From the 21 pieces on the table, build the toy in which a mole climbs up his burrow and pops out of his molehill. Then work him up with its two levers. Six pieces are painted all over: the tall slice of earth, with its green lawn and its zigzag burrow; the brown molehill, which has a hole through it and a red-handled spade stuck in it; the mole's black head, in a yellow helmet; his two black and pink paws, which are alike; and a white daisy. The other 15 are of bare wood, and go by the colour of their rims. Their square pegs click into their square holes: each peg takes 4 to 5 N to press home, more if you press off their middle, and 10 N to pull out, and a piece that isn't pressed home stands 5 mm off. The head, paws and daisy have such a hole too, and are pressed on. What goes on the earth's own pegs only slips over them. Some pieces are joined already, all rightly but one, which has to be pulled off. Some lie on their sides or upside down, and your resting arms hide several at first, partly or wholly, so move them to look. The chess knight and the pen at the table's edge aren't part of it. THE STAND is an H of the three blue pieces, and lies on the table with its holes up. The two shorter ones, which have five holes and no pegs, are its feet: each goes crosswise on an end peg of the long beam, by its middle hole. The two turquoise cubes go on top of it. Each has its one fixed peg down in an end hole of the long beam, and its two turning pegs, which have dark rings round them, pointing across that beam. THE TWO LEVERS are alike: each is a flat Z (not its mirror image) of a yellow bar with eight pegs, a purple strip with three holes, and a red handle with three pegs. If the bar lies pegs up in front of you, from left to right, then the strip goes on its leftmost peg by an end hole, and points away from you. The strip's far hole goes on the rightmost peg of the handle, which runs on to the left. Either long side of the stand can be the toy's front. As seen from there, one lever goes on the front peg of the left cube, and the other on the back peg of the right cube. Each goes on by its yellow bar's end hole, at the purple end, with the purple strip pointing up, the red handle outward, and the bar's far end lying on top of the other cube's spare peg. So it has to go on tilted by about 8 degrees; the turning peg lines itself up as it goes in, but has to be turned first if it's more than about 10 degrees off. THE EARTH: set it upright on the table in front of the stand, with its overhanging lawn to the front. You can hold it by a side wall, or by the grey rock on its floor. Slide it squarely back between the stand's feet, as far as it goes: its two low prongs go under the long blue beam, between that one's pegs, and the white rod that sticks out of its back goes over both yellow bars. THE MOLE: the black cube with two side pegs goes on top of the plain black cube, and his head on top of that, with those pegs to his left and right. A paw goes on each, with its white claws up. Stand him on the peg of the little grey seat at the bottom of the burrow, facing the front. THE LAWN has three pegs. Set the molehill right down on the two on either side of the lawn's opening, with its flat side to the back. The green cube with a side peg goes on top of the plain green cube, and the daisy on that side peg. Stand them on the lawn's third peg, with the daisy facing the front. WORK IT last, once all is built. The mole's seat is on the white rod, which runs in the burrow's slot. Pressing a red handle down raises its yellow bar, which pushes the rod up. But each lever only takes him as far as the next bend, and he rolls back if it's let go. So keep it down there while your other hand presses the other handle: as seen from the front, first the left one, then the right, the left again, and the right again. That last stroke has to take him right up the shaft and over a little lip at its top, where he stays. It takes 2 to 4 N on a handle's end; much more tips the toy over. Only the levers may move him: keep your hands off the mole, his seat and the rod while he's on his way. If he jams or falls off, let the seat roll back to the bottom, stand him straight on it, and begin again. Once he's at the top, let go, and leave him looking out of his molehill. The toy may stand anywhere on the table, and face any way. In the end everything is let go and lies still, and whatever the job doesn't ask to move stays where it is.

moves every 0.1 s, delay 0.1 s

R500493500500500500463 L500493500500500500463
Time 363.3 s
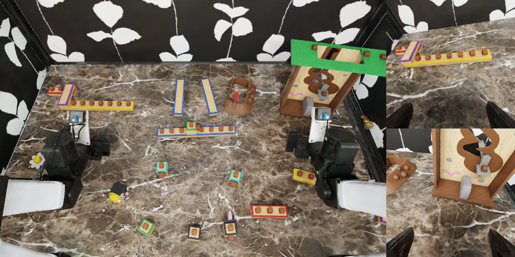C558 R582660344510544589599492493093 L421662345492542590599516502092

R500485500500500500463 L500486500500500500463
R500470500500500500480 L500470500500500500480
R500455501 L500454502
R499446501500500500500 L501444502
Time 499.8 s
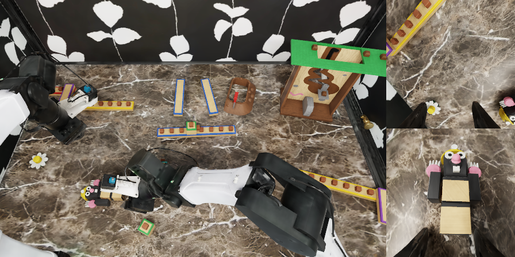C558 R449676299427569504503498600057 L417649338495596529576523440057

R534464489498510499500 L535510531506487493500
R540474486496513497500 L535510530506487494500
R542478486496515496500 L536510531506487494500
R541478487496517496500 L536510532506487494500
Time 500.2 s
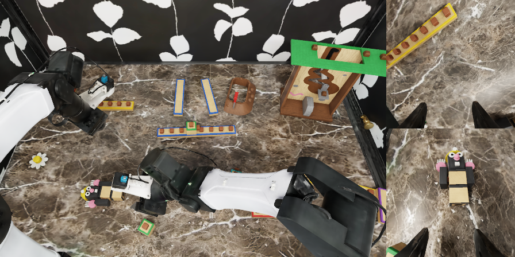C558 R460668295429570507510501599057 L429651346498594533583520448057

R540478486496517497500 L535510532505487494500
R539479485496517497500 L535511531505487494500
R540481485496517496500 L535511531505487494500
R540483486496517496500 L535511530506487494500
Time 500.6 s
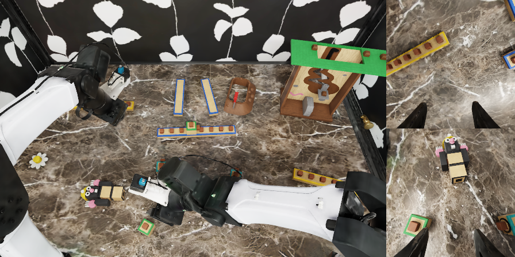C558 R472664290433573514524504597057 L441652354500593537589517457057

R532486489497514496500 L535511531506487494500
R525489493498511497500 L536511531506487494500
R519492495499509497500 L535511532506488494500
R515494497499507497500 L536512531505488494500
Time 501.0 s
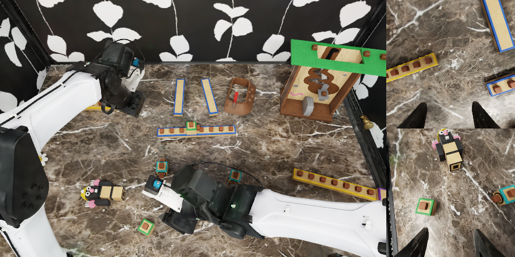C558 R480661287436575518535507593057 L453653362502591542593513467057

R510494497500505498500 L536513531505488494500
R507493499501503499500 L535513530505487495500
R505492499 L536514529505487495500
R505492499 L536514529505487495500
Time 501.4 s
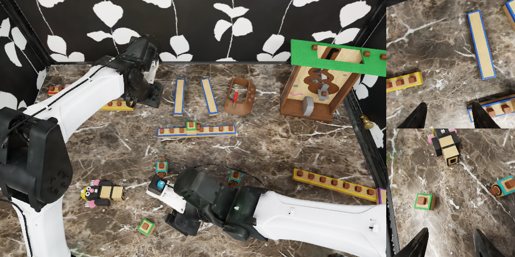C558 R482661286438576519538508592057 L465654370504588547597508477057

R504492499 L535515528505488495500
R504492499 L532516526504488496500
R504491499 L527517522503489497500
R504491499 L522518518502490498500
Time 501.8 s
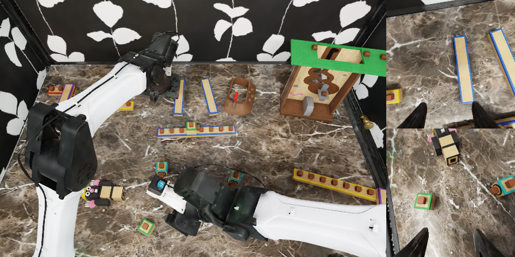C558 R483661286438576519538508592057 L478655379505585552599503486057

R504492499 L515518513500492499500
R504491499 L510522510499493500500
R504491499 L506525508499495501500
R504491499 L503527506499496502500
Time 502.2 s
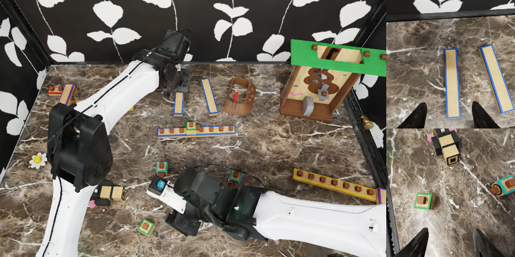C558 R483661286438576519538508592057 L484655384505583555600499493057

R504491499 L503527505499497502500
R504491499 L505524507499498502500
R503493499 L505519507
R502497499 L504519506
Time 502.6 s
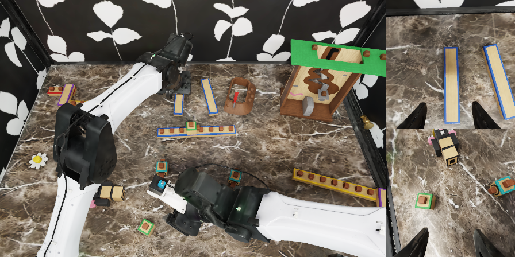C558 R483659286438576520539507592057 L485659385504584555600498495057

R502501499 L501522503
R502502499 L501524503
R502502500 L501523503
L501522503
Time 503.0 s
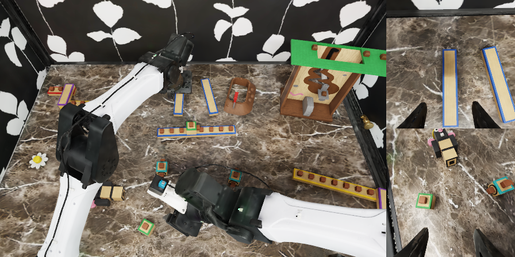C558 R483659286438576521539507592057 L485660385504584555600498495057

L501519503
L501518503
L501518503
L501518503
L501517503
L501518503
L501518503
L501518503
L501518503
L501518503
L501518503
L501524506
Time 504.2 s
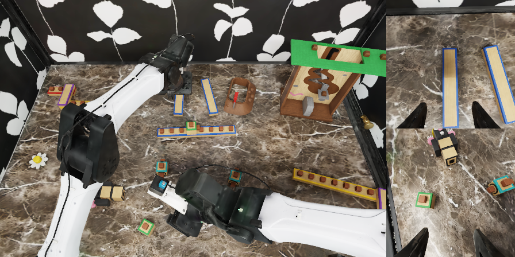C558 R484659286438576521539507592057 L485660385504584554600498495057

L501529507
L501533509
L501529510
L501520510
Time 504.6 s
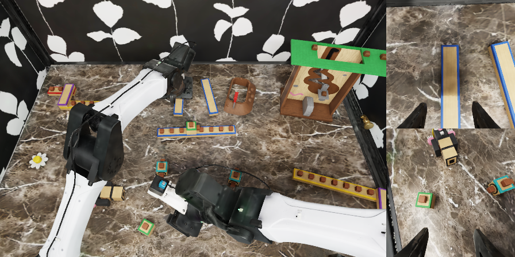C558 R484659286438576521539507592057 L485669387502585553600500496057

L500516510
L500511510503500499500
L500509510503500499500
L500509509
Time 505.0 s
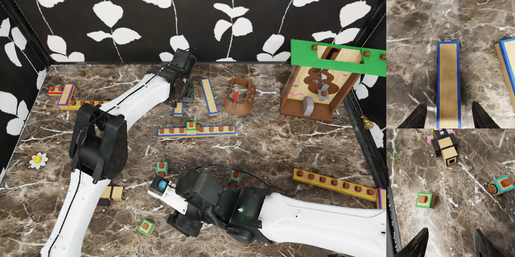C558 R484659286438576521539507592057 L486674388502585553600500496057

L499513506
L499515505
L499513505
L499509506
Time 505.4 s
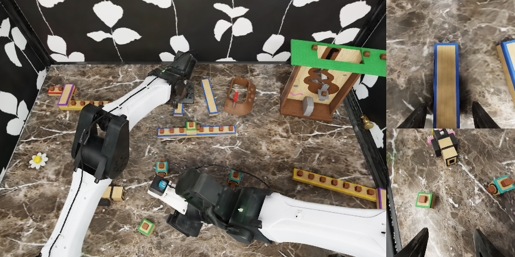C558 R484659286438576521539507592057 L487677389503584554600500496057

L499506506
L499505506
L499504505
L498503505
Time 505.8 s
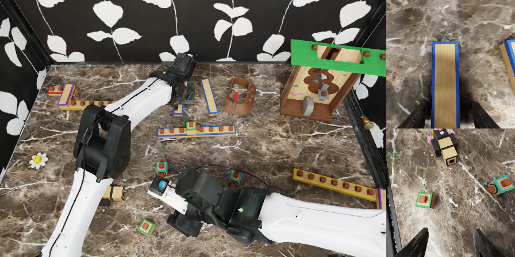C558 R484659286438576521539507592057 L487679389503584554600500496057

L498503504
L498503504
L498503504
L498503504
L498503504
L498504503
L498504503
L498503503
L497504503
L498504503
L498504503
L496503503
L494502503
L494502503501499500500
L493502503
L493502503
